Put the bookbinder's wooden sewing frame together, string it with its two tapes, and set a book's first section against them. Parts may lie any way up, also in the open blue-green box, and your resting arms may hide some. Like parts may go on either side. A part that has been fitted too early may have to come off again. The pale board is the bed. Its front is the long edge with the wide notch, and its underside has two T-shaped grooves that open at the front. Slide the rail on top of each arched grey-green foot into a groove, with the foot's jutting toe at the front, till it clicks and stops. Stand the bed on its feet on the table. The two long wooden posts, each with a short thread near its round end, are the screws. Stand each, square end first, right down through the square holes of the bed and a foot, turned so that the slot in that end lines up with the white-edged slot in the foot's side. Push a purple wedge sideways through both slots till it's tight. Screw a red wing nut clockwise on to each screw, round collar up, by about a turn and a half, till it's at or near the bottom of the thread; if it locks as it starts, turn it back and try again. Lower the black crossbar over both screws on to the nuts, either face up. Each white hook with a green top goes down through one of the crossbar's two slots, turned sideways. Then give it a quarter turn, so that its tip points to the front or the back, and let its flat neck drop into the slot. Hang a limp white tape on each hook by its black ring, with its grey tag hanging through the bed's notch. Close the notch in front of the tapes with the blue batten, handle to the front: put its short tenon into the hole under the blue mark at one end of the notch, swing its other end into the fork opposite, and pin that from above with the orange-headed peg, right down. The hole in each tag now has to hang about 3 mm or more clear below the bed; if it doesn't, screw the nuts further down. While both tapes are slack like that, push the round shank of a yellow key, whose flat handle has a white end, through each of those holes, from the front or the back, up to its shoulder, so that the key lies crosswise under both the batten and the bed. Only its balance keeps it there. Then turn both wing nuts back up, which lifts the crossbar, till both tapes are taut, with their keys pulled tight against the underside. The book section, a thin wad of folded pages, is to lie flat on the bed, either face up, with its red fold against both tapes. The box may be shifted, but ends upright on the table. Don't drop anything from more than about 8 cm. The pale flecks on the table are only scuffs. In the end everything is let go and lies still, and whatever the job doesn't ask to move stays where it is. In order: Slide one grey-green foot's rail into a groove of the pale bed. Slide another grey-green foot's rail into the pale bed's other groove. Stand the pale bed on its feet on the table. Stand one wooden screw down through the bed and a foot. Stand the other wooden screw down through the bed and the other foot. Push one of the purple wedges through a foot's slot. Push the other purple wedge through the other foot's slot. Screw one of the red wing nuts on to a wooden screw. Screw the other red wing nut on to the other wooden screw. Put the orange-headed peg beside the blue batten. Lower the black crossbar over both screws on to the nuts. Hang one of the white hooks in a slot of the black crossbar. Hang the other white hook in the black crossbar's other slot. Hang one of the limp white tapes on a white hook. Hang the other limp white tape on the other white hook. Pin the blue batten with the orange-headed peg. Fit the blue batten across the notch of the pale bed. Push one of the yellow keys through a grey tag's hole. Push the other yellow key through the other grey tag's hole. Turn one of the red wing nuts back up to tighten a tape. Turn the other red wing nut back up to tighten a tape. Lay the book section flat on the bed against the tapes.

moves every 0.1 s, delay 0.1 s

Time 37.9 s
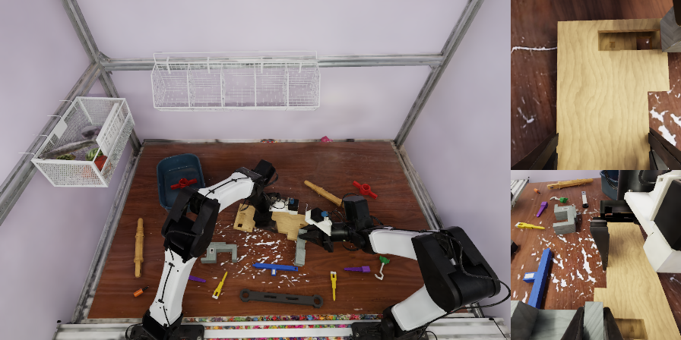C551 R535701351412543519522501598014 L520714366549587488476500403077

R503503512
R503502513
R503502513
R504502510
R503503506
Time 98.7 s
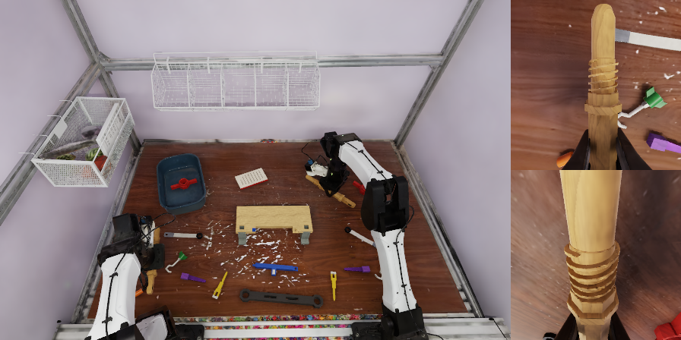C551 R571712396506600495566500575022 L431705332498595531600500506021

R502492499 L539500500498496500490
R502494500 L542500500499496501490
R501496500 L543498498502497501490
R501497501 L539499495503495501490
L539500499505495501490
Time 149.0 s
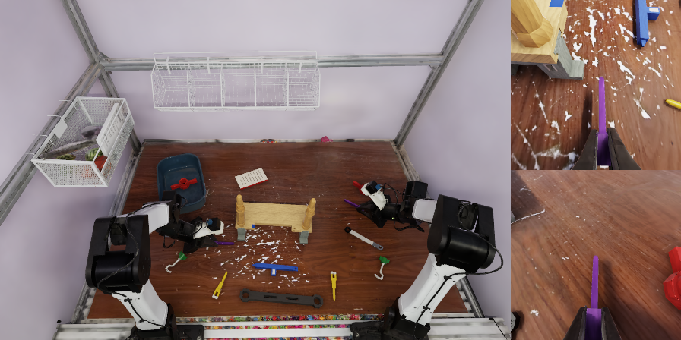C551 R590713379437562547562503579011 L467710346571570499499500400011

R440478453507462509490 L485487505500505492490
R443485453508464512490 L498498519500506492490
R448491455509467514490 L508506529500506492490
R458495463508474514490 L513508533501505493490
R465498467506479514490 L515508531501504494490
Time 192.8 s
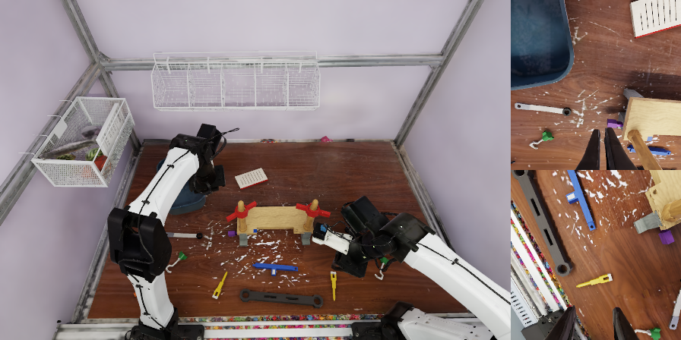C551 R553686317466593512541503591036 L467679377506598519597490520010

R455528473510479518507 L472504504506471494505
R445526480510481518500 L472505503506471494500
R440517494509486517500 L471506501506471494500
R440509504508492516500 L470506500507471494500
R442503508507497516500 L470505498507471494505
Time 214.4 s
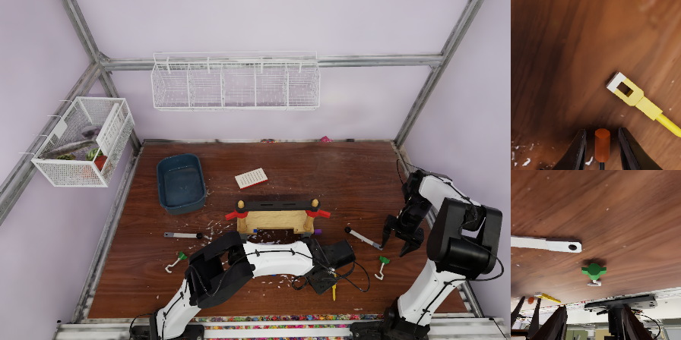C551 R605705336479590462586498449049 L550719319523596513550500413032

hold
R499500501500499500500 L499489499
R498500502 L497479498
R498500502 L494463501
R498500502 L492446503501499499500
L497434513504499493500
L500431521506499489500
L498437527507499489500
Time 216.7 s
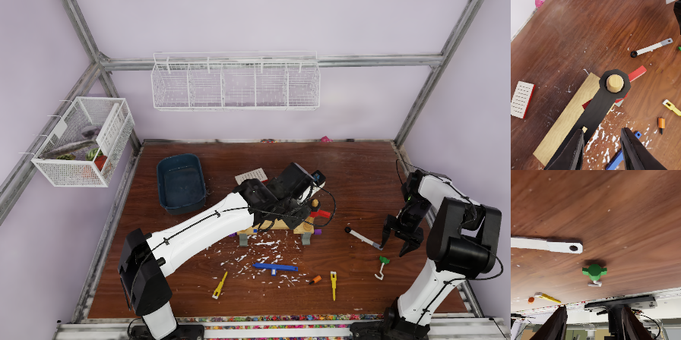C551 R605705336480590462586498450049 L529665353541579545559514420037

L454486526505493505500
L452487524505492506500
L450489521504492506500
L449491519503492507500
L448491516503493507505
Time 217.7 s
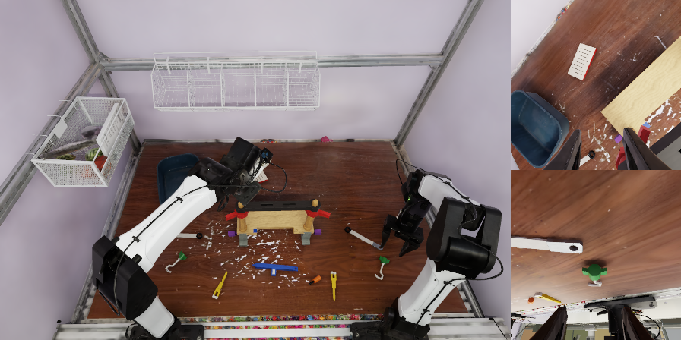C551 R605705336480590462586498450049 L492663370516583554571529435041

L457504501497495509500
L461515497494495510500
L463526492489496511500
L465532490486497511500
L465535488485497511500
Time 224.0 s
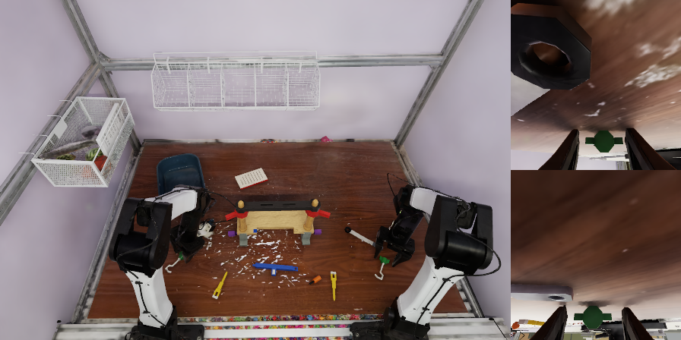C551 R603718333481591462587498451049 L442718338470590468572499431045

R499500499500500501467 L500500499500500500470
R499500499500500501467 L500500499500500500470
R499500500500500501483 L500500499500500500484
R500500500500500500488 L501500499500500500487
R500500500500500500488 L501500499500500500487
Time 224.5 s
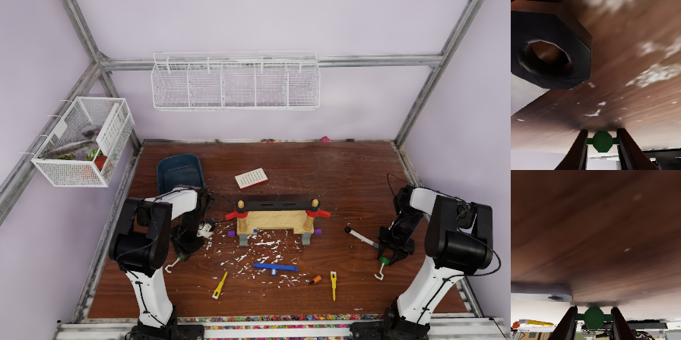C551 R603718333480590462587498450029 L442718338470590468572500431029

R500500500500500500488 L500500499500500500487
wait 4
R500496500 L500496500
R500492500 L500492500
R499486500 L500486500
R499481500501499500490 L499480500
R496475501502498501490 L498467502502500500490
R494470502504498502490 L497456505505500500490
R481464502511494505490 L491442506509500502490
R469460501517491509490 L485434502511500503490
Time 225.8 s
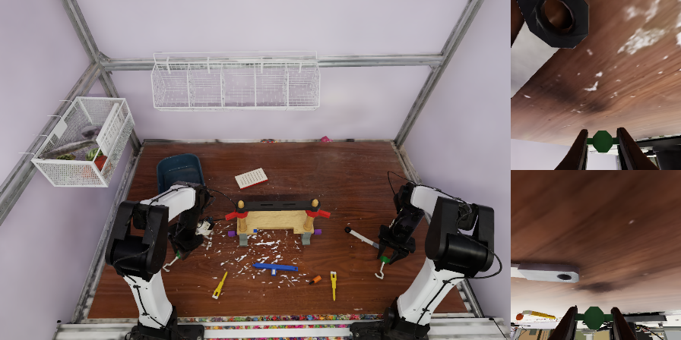C551 R601713333479591464587500451029 L441710338470591471572501431029

R455459499523486513490 L484431498513499505490
R447461496525484517490 L486431496515499507490
R443465497527483518490 L497433504521498508490
R442466500528483519490 L507435514526496509490
R442466504530483520490 L517443523529495509490
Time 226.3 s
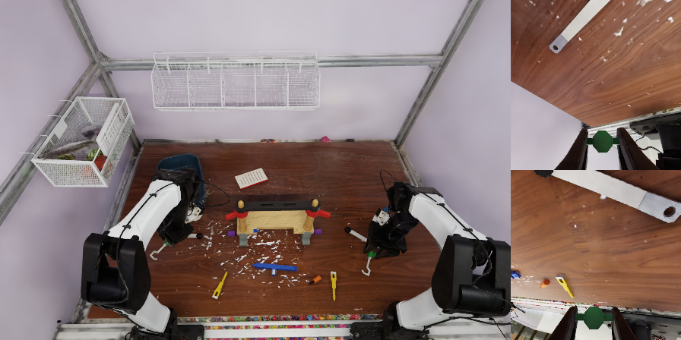C551 R582699332469594487593527473029 L439686339464593491571521433029

R442466508532483520490 L521452528530493508490
R442465509532484521490 L527456528532490504490
R441464510533484521490 L533454530536489500490
R441462511533485521490 L542448529540488495490
R441460512534485522490 L547443528543487490490
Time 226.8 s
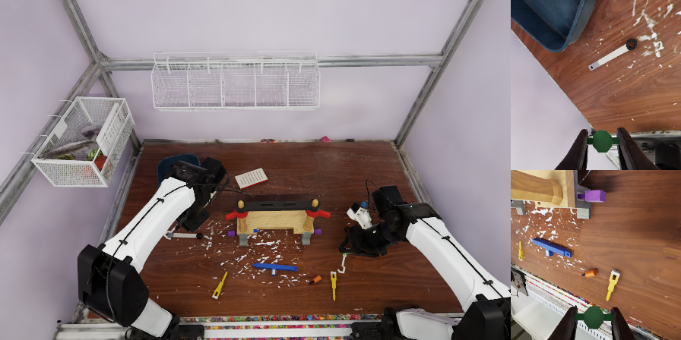C551 R560689331449586509586550510029 L453672349460589522572545447029

R440458513534486522490 L550439523544486485490
R440456515535486523490 L551436519544486480490
R442455516534487522490 L547437513540486477490
R445454517533489522490 L543439508537487475490
R455456517529492520490 L542440504534487471490
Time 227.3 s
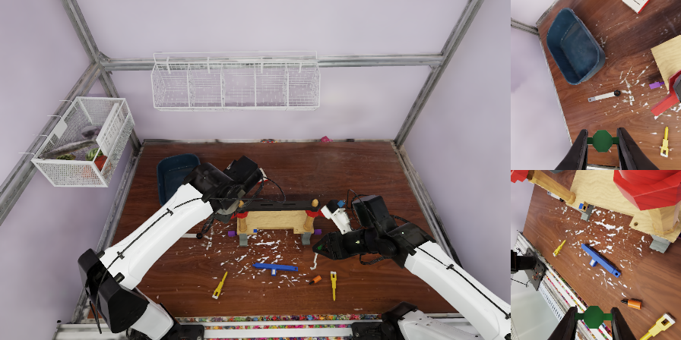C551 R539680330429568520568558545029 L475655352472579554583548473029

R465459516526494518490 L545441501533488468490
R479465516520498514490 L550450504531488466490
R487470514515500510490 L554459508530489465490
R493474511512501508490 L548474514525489470490
R495478509510501507490 L544486518521490474490
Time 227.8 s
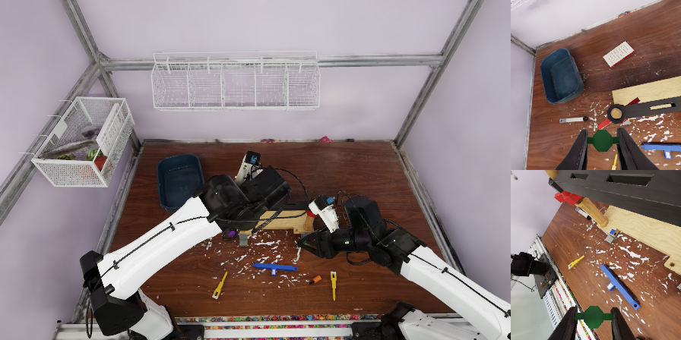C551 R531675332422557524560557556029 L495644351492566575596524489029

R495479508510501506490 L537498519516492479490
R496480508509501506490 L535503518513493482490
R497482507508501505490 L529499515512495484490
R498487506506501503490 L525494513511496486490
R499493504504501502490 L519492511510496488490
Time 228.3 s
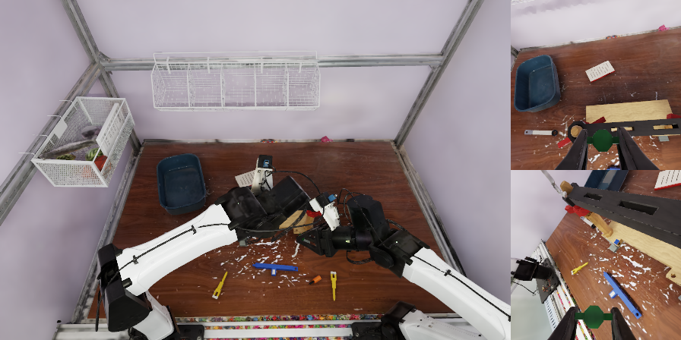C551 R530670334419552528557556560029 L505650355496560580599511496029

R500497503 L517492510509496489490
R500498502 L514494508508497490490
L513496507507497491490
L510495506507497492490
L508493506506497493490
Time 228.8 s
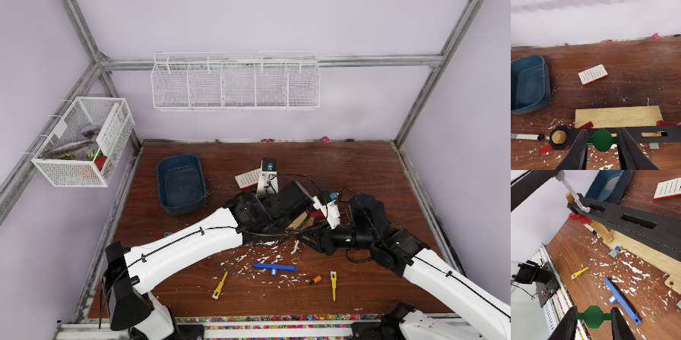C551 R530669334419550530557555561029 L509652356498557582600506498029

L506492506506498494490
L506492505505498494490
L505492504504498495490
L505492503504499495490
L505492503504499495490
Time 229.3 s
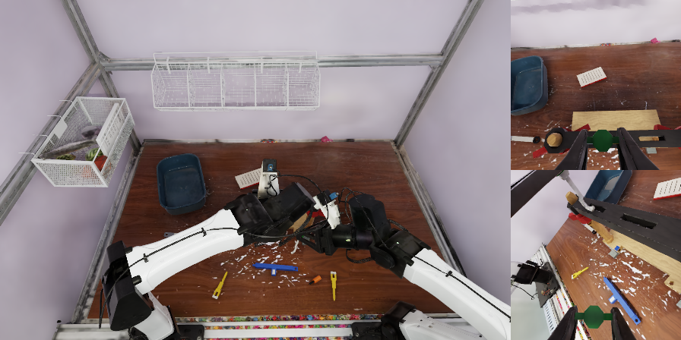C551 R530669334419550530557555561029 L509652356498556583600505499029

L505492503503499495490
L504492503503499496490
L503492502502499497490
L502493502502499498490
L501494501
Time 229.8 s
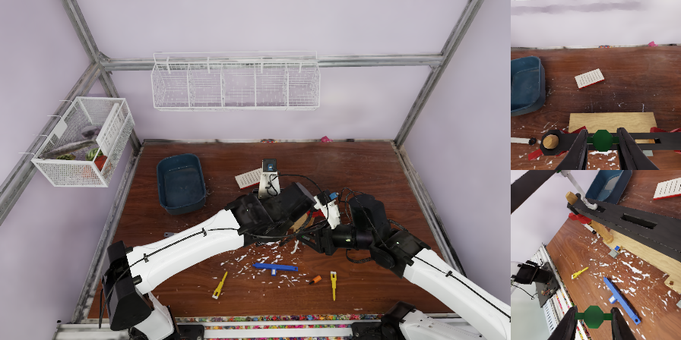C551 R530669334419550530557555561029 L510652357499554584600502499029

L501494502
L501495502
L500496501
hold
hold
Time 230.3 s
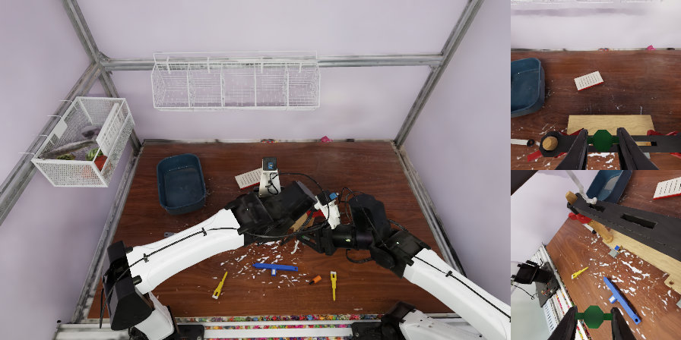C551 R530669334419550530557555561029 L511650357499553585600501500029

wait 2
L498504501
L497506502499501501490
L497506501
L498507500
L498507499
L498507499
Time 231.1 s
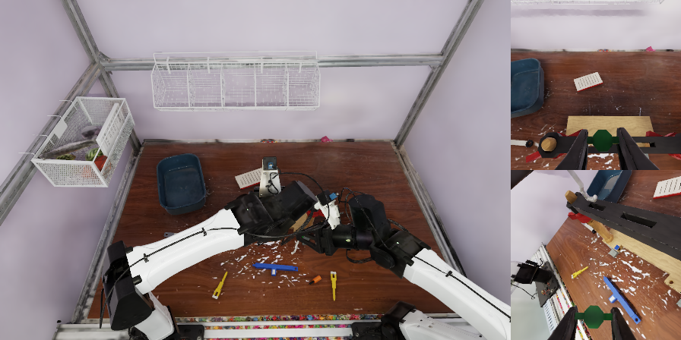C551 R530669334419550530557555561029 L511650358500553585600500500029

L498506499
L498506499
L498505499
L499502499
L499499500
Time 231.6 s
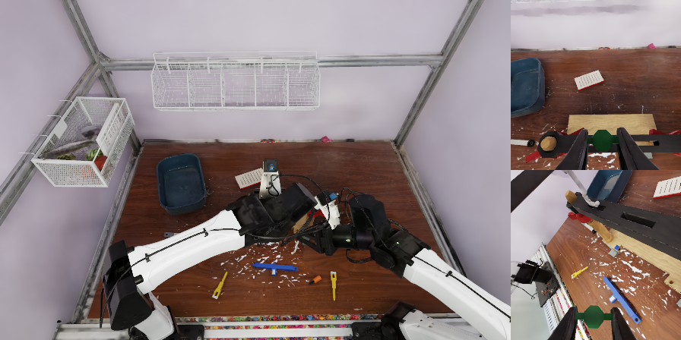C551 R530669334419550530557555561029 L511652357499554584600503499029

L499497500
L498497500
L498497500
L499498500
hold
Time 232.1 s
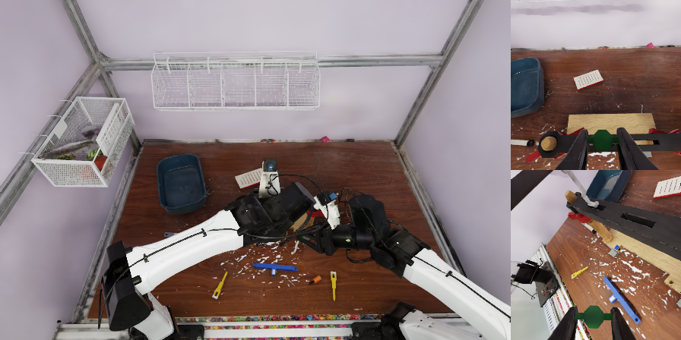C551 R530669334419550530557555561029 L511651357500554584600501499029

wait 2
L500502500
L500504499
L500505500
L501505500
L501503500
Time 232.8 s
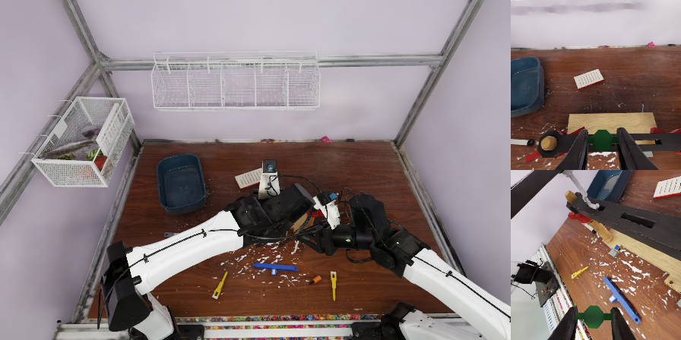C551 R530669334419550530557555561029 L511653357500554584600502499029

L501504499
L500503499
hold
hold
hold
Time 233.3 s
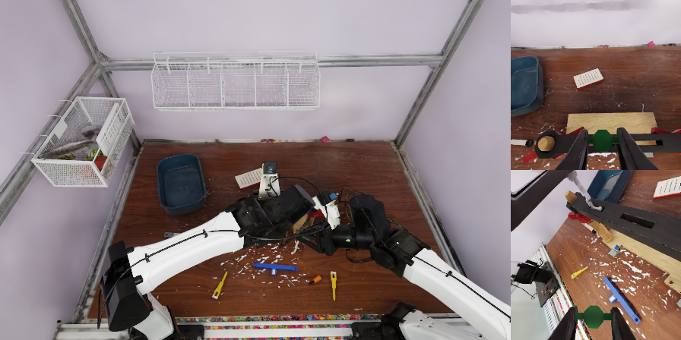C551 R530669334419551530557555561029 L511654357500554584600502499029

L500502500
L500505500
L500507500
L500508500
L500508500
L500506500
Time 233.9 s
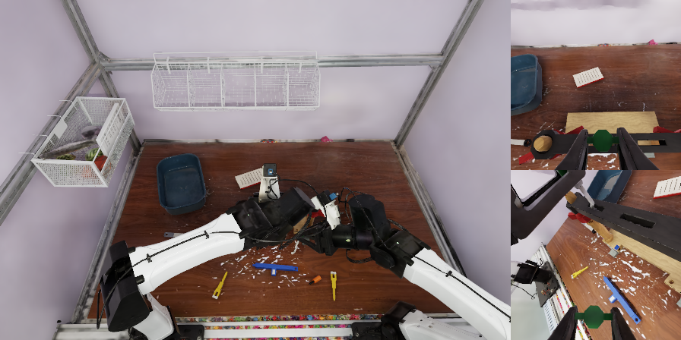C551 R530669334419551530557555561029 L511657357500554584600502499029

L500506499
L501507499
L500507499
L501507499
L501507499
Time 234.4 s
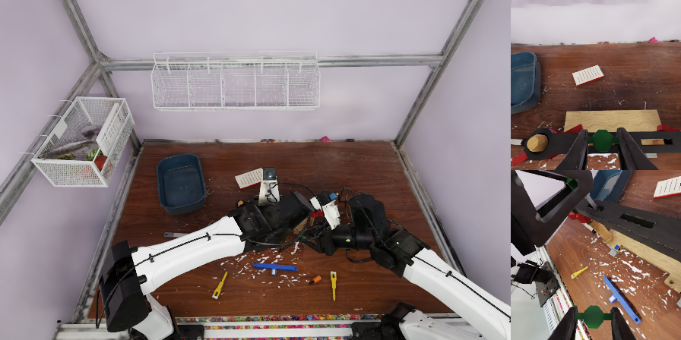C551 R530669334419551530557555561029 L511660357500554584600502499029

L501506499
L501507499
L501507499
L501507498
L501504498
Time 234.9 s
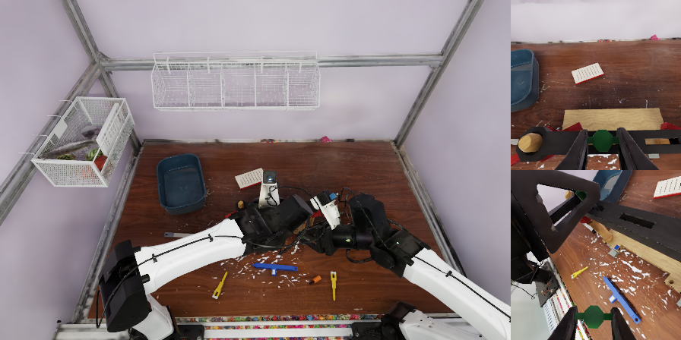C551 R530669334419551530557555561029 L511663357500554584600502499029

hold
hold
hold
L499500501501505500490
L498500503500510500490
L499500502500515500490
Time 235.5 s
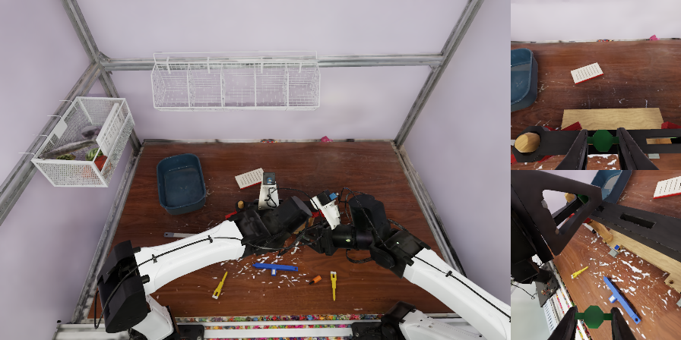C551 R530669334419551530557555561029 L510663357503553585600500496029

L502499502499518501490
L506499501500520501490
L509499501500521501490
L510498501500522500490
L510498501500522500490
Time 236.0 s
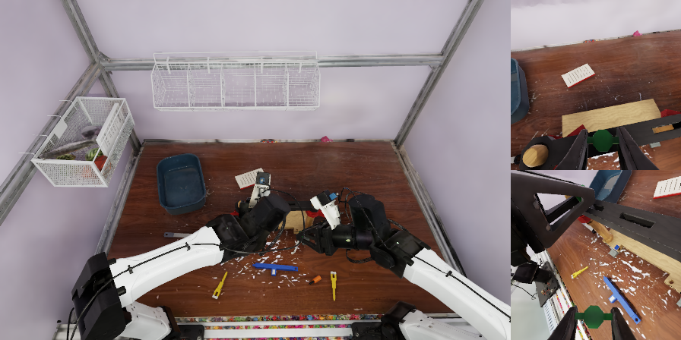C551 R530669334419551530557555561029 L508663357519554582597501477029

L510498501500522500490
L511498500501523500490
L511498500501523500490
L511498499501523500490
L511498499501523500490
